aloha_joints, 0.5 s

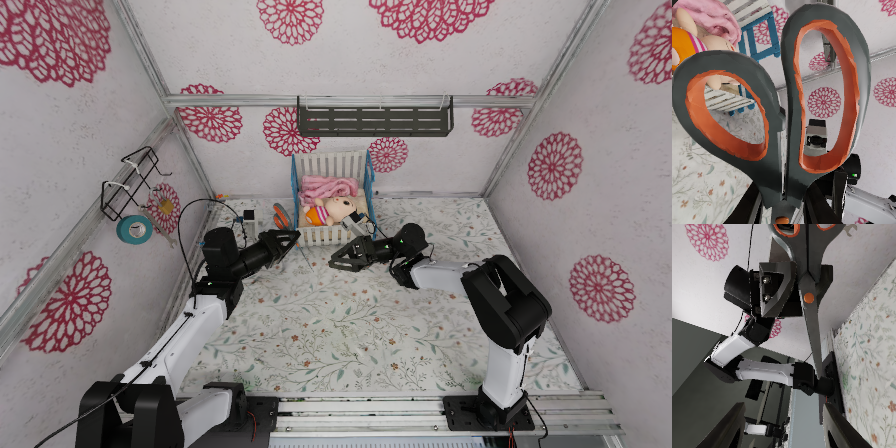R joints 31 114 62 69 -74 88, 293 60 242, -26 96 8, 30 16 -94, 57. L joints -2 71 41 16 46 -58, 352 166 256, 64 -75 -18, -18 -37 91, 30. Camera -57 52 804, 64 1 -77, 0 -100 -1
[-0.035, 1.240, 0.708, 0.273, 0.806, -1.016, 0.33, 0.535, 1.998, 1.083, 1.208, -1.283, 1.534, 0.62]

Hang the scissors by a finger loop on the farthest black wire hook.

[-0.024, 1.199, 0.795, 0.060, 0.419, -0.762, 0.00, 0.482, 1.966, 1.024, 1.256, -1.323, 1.581, 0.63]
